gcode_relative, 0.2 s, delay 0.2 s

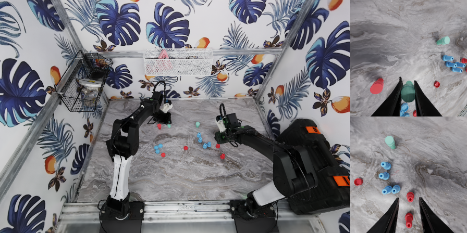R 351 -202 92, 45 16 -88, 27 -96 -3, 40. L 472 91 88, 18 -43 -88, -46 -83 31, 25. Camera -130 45 881, 63 0 -77, -1 -100 -2

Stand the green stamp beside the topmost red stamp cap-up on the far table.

T1 G91 G1 X-0.4 Y0.3 Z-4.0 A-0.2 B-0.1 C-0.2 S39.8
T2 G91 G1 X1.2 Y0.7 Z-12.1 A2.3 B-3.4 C-3.1 S19.3
